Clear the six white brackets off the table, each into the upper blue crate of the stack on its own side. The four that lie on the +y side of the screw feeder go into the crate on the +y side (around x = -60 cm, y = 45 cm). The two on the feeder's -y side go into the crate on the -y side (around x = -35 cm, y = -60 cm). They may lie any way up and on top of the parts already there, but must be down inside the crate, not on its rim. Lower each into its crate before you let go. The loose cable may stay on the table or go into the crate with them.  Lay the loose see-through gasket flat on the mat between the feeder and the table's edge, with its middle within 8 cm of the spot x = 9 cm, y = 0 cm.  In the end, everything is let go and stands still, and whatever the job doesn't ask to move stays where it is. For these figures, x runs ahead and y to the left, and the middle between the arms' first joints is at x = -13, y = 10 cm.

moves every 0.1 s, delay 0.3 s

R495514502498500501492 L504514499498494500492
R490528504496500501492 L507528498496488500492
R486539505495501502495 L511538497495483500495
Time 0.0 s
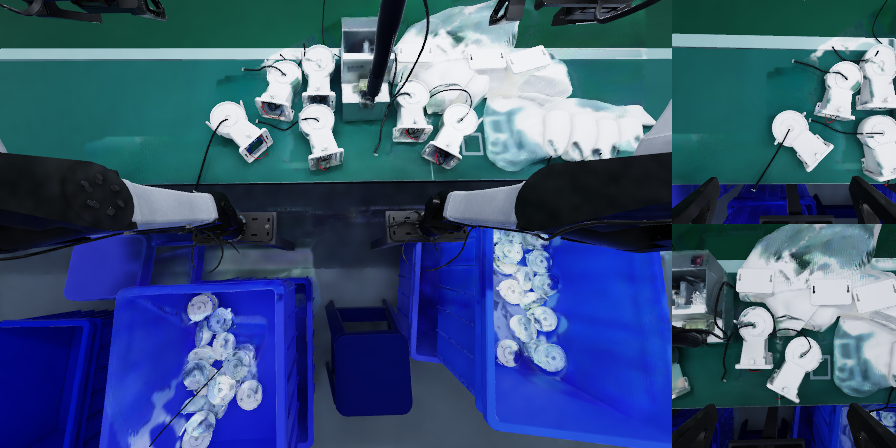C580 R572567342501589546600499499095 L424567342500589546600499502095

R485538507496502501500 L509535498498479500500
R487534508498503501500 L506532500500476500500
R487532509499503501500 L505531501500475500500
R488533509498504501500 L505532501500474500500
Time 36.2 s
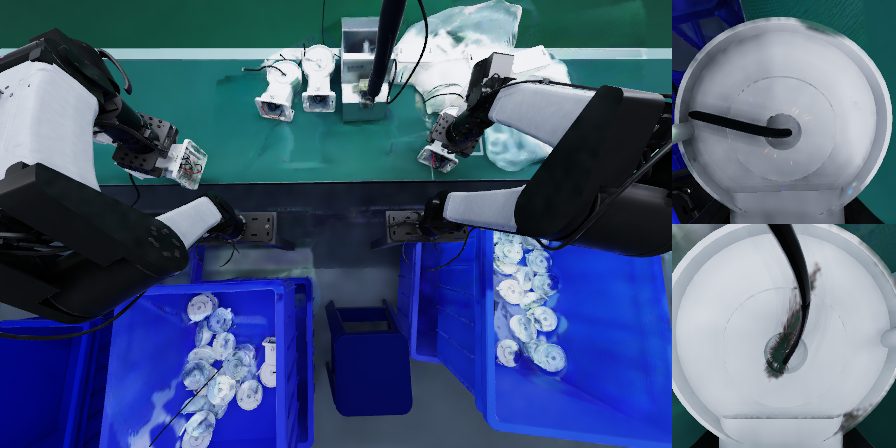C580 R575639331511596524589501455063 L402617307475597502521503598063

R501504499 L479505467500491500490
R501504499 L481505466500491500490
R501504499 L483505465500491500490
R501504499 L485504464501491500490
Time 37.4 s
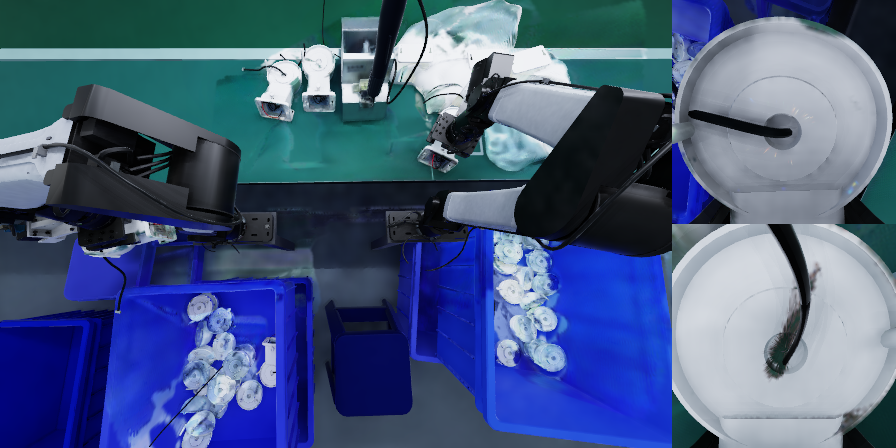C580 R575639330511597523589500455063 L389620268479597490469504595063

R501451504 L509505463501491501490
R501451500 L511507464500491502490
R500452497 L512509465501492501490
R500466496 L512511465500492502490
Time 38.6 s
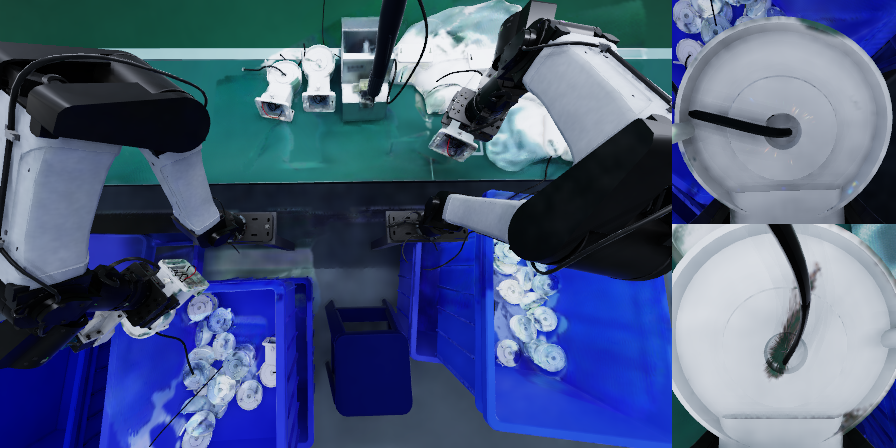C580 R575620329511598519589499454063 L407628231489598482426504567063

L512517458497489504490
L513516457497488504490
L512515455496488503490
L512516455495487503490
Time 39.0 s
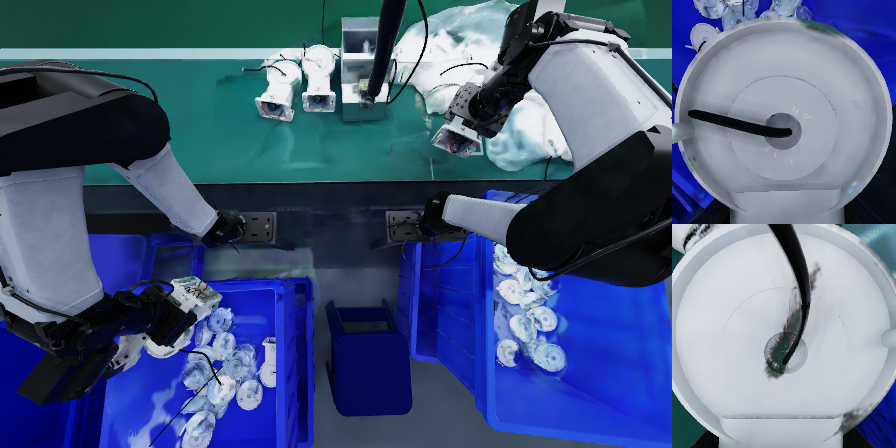C580 R575617331512597522589500454063 L413633221493598482417504555063

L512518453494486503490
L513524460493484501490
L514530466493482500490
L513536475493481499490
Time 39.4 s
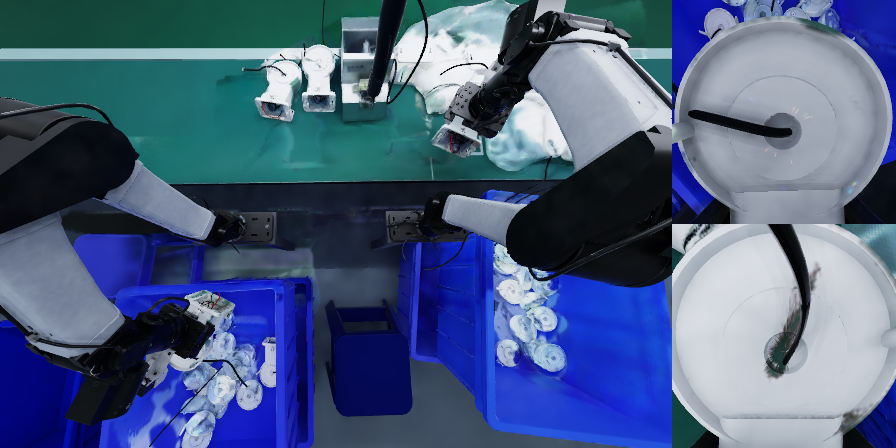C580 R575617330512597522589500454063 L419640212496598483409503542063

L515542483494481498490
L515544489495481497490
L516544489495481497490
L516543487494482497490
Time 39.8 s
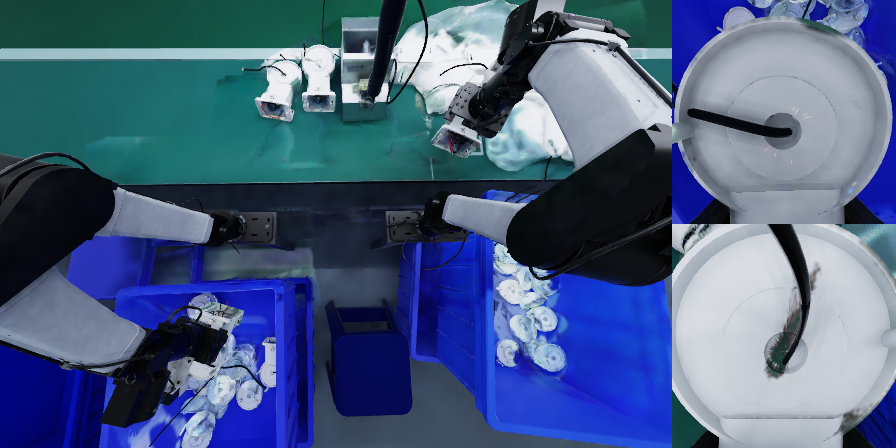C580 R575617330512597522589500454063 L423650205500598480404505527063

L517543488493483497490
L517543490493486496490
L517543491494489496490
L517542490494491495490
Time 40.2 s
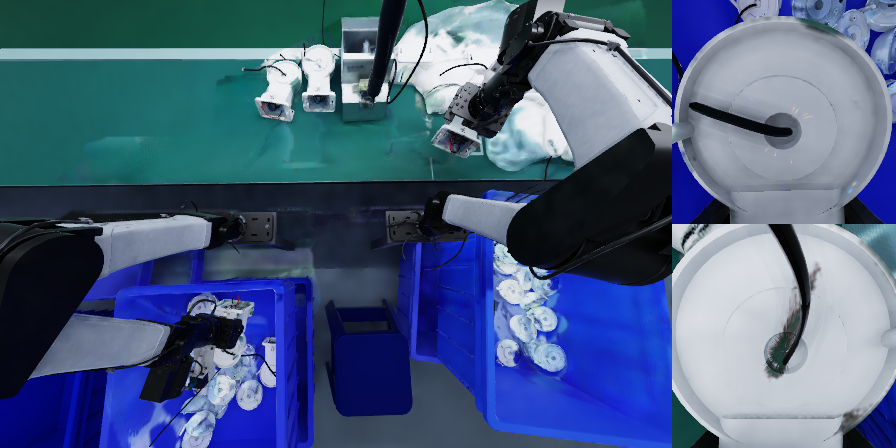C580 R575617330512597522589500454063 L428664205507598481401509512063

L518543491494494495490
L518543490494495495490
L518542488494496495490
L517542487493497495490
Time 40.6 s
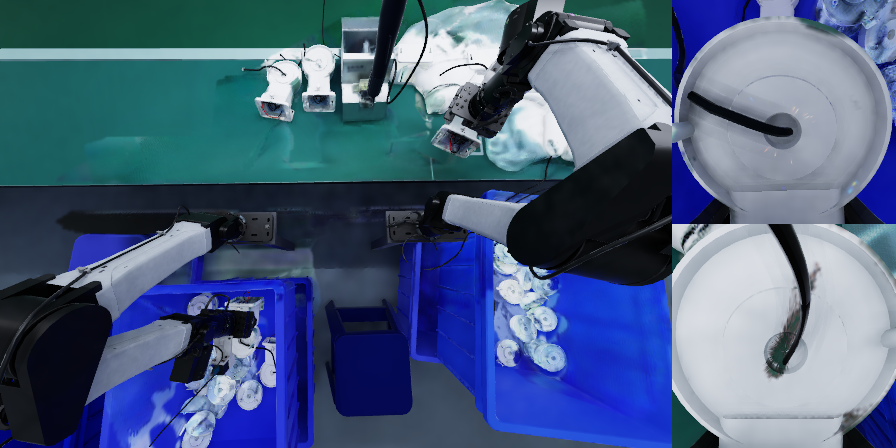C580 R575617330512597522589500454063 L432678206513597481401514503063

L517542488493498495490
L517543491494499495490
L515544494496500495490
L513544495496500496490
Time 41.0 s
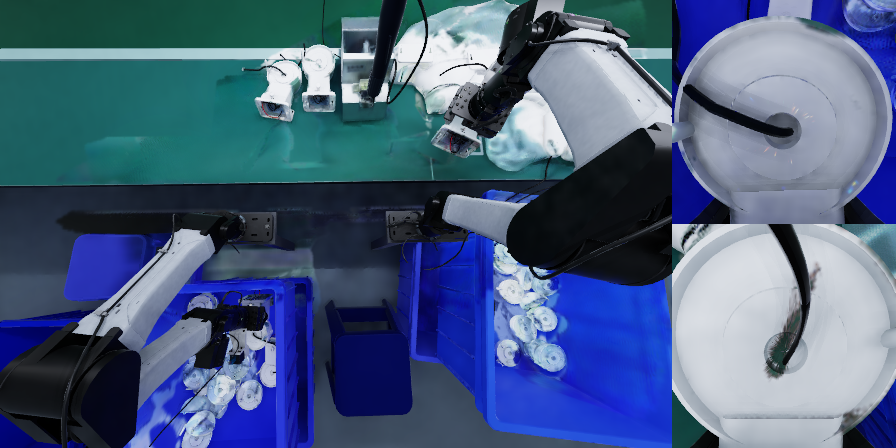C580 R575617330512597522589500454063 L436692206517597480402517498063

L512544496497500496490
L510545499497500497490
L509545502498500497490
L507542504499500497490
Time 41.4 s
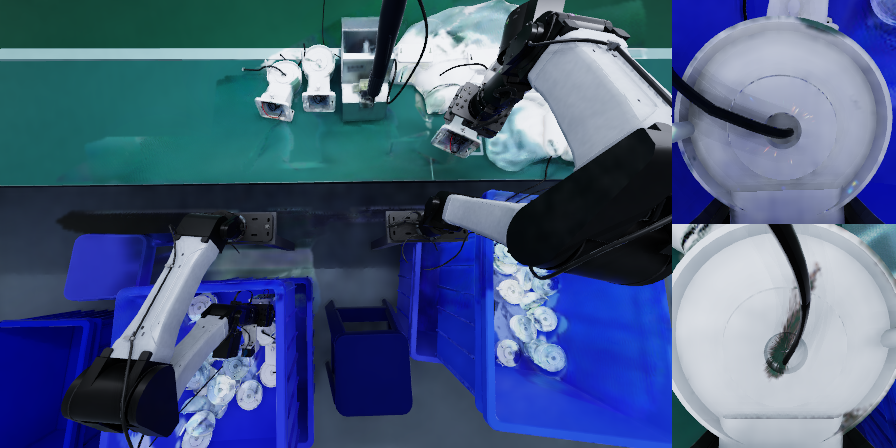C580 R575617330512597522589500454063 L439706204520596478402520497063

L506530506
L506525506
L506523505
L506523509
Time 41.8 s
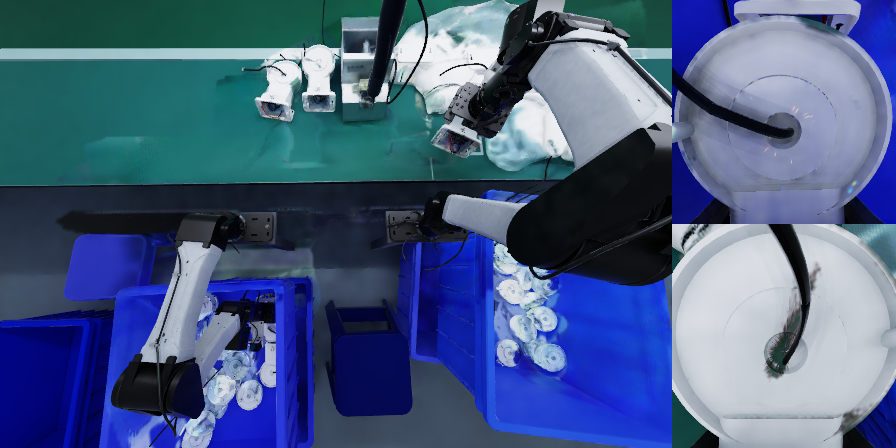C580 R575617330512597522589500454063 L440719202521595477402521497063

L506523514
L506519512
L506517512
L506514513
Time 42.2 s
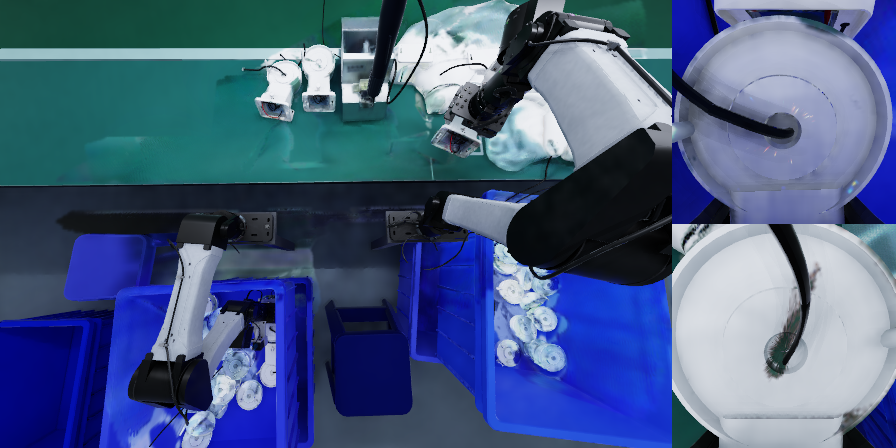C580 R576617331512597522589500454063 L440725200521594475402521496063

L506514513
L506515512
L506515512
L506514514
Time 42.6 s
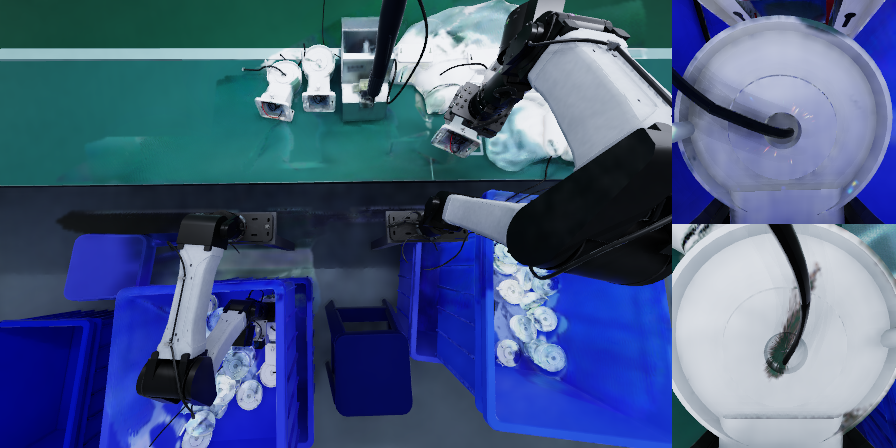C580 R576617331512597522589500454063 L440728200521594475402521496063

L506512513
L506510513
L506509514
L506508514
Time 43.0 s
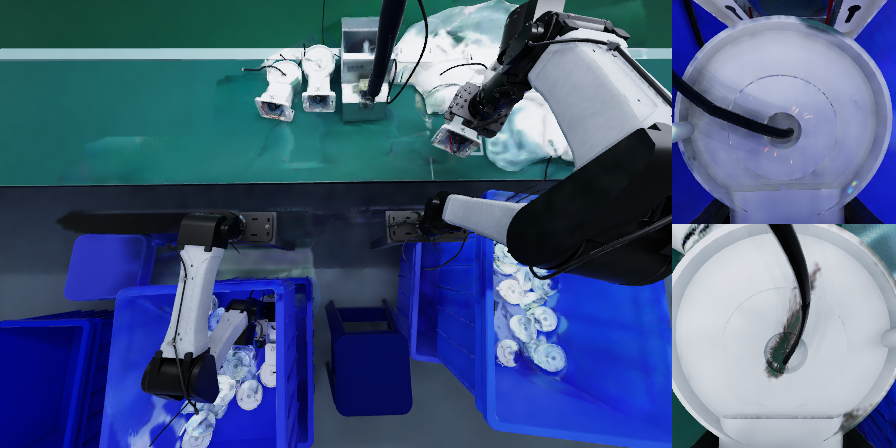C580 R576617331512597522589500454063 L440730200521594475402521496063

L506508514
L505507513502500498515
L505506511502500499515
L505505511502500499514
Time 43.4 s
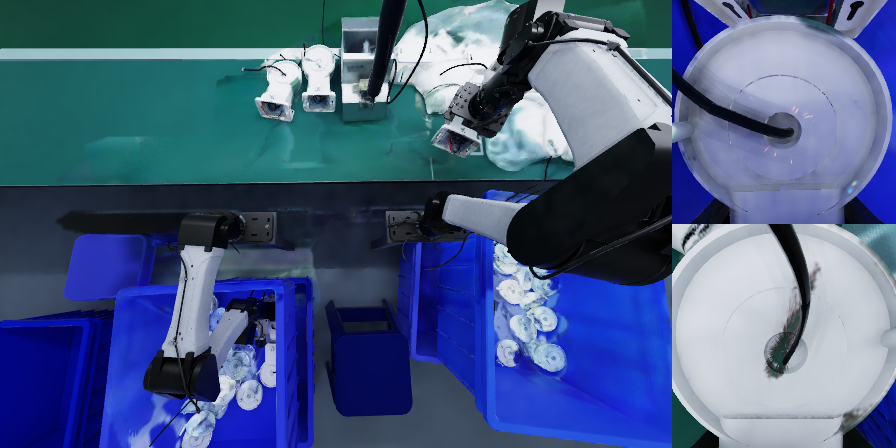C580 R576617331512597522589500454063 L440731200522594474402521496063

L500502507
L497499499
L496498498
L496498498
